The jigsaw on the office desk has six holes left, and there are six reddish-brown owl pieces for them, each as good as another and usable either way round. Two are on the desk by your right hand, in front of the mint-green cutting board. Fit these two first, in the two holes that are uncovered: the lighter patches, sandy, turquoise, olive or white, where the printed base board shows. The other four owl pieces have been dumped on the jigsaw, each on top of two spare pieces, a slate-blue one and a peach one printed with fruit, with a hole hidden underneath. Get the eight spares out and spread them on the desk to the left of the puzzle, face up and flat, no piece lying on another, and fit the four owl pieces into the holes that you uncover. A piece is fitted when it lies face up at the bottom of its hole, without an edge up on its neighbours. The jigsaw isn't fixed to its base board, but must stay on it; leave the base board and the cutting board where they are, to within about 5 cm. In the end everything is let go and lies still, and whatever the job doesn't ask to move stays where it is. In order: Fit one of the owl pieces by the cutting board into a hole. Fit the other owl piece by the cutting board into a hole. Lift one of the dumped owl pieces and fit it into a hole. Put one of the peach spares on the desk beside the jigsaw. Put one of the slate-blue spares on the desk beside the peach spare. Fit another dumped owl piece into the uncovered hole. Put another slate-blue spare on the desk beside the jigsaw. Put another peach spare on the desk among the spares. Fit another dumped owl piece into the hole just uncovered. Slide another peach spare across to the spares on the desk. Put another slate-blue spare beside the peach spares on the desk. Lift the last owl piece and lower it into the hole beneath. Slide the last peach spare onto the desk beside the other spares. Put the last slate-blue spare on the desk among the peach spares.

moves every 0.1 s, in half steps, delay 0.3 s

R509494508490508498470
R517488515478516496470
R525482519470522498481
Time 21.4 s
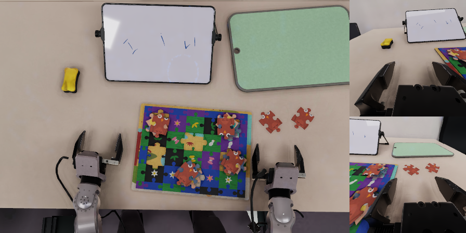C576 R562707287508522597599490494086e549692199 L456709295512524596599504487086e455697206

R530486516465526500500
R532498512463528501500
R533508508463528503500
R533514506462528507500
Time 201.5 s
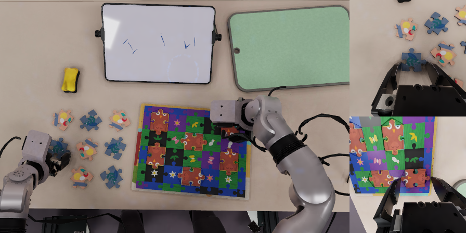C576 R533712299467594502507501600067e560653257 L427715284516584552596498474056e422664219

R505510495
R505508495
R505508495
R505508495
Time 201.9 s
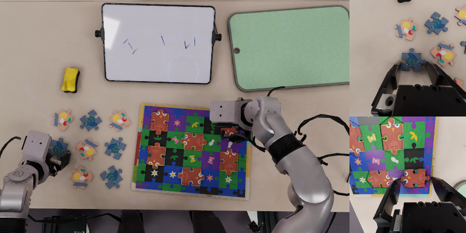C576 R533713299467594502507500600067e560654257 L427715284516584552596498474056e422664219

R505506497
R502502498
hold
hold
R502500498
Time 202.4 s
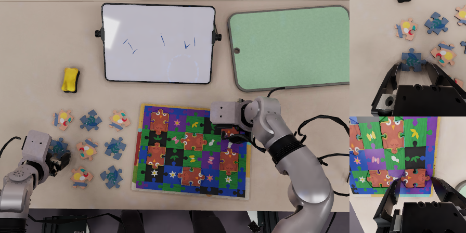C576 R534714298467595501507501600067e560654257 L427715284516584552596498474056e422664219

hold
hold
hold
hold
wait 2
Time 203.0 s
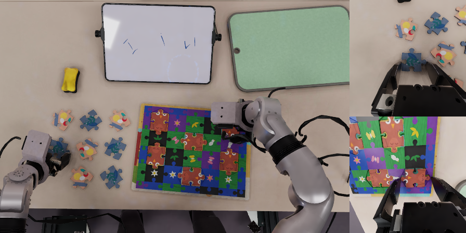C576 R534714298468595501508501600067e560654256 L427715284516584552596498474056e422664219

hold
hold
R498500498
hold
hold
hold
hold
R498500502500498500500
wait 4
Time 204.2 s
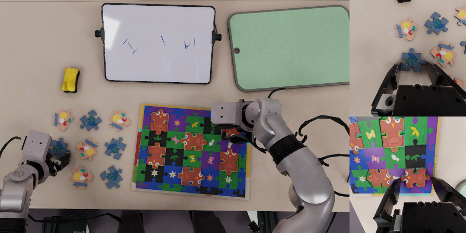C576 R534714298468595501507501600067e560654256 L427715284516584552596498474056e422664219

hold
R500500502500498500514 L500500502500500500514
R500500500500498500510 L500500500500500500510
R500498500500500500506 L500500500500500500506
hold
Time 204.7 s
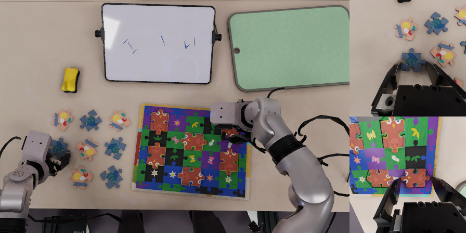C576 R534714298468595501507501600069e560654257 L427715284516584552596498474057e422664219

hold
hold
R498488500 L500490500
R500476500 L500478500
